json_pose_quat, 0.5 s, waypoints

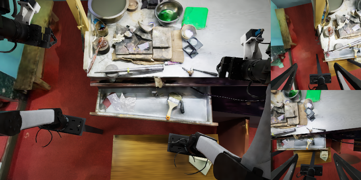R 272 -342 287, 44 5 -90, 6 -100 -2, 90. L 278 348 288, 42 -3 -91, -4 -100 1, 95. Camera -16 -50 792, 29 5 -95, 17 -99 0
{"right": {"position": [0.272, -0.342, 0.287], "rotation": [0.017, -0.973, -0.029, -0.228], "gripper": 0.090}, "left": {"position": [0.278, 0.348, 0.288], "rotation": [0.009, 0.976, -0.016, 0.216], "gripper": 0.095}}

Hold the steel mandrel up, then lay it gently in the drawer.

{"right": {"position": [0.294, -0.256, 0.244], "rotation": [0.114, -0.914, -0.257, -0.292], "gripper": 0.079}, "left": {"position": [0.294, 0.298, 0.266], "rotation": [0.044, 0.955, -0.167, 0.241]}}
